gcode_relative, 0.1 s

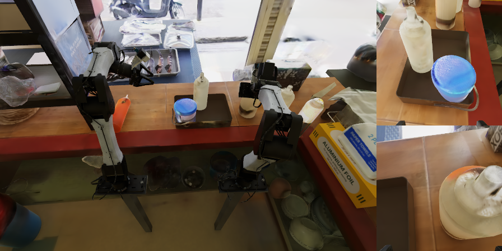R 366 -327 209, 74 -6 -67, -10 -99 -2, 84. L 383 140 274, 13 -87 -48, -99 -15 1, 57. Camera -342 -4 796, 65 -3 -76, -3 -100 1

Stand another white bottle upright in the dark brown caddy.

T1 G91 G1 X0.4 Y-2.1 Z0.8 A0.0 B-0.3 C-0.7 S84.4
T2 G91 G1 X0.0 Y0.0 Z0.0 A0.0 B0.0 C0.0 S56.6
